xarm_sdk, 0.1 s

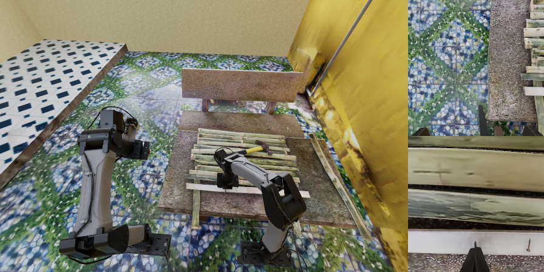R 267 -88 39, -1 -1 -100, 1 -100 1, 1. L 277 304 305, 46 0 -89, 1 -100 1, 92. Camera -77 17 859, 64 3 -77, 7 -100 2
right.set_servo_cartesian([267.4, -88.5, 39.2, 179.4, 0.8, 0.5])
right.set_gripper_position(10)
left.set_servo_cartesian([277.0, 304.4, 304.5, 179.4, -27.2, 1.0])
left.set_gripper_position(850)

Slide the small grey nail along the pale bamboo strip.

right.set_servo_cartesian([269.2, -89.8, 34.3, 179.6, 0.4, 0.4])
right.set_gripper_position(0)
left.set_servo_cartesian([276.9, 304.3, 304.6, 179.4, -27.2, 1.0])
